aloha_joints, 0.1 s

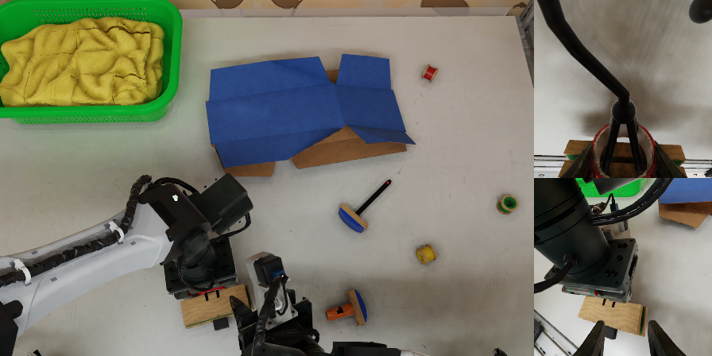R joints 84 73 38 -10 36 50, 132 6 126, 64 51 -57, 43 -86 -28, 39. L joints -48 98 63 -56 12 -62, 167 68 47, -17 -12 -98, 25 -97 7, 48. Camera 14 -27 834, 40 1 -92, 0 -100 -1
[-0.837, 1.716, 1.107, -0.984, 0.209, -1.078, 0.51, 1.471, 1.266, 0.655, -0.178, 0.635, 0.876, 0.42]

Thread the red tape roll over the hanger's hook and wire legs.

[-0.856, 1.747, 1.174, -1.038, 0.169, -0.900, 0.06, 1.404, 1.214, 0.624, -0.403, 0.518, 0.988, 0.43]
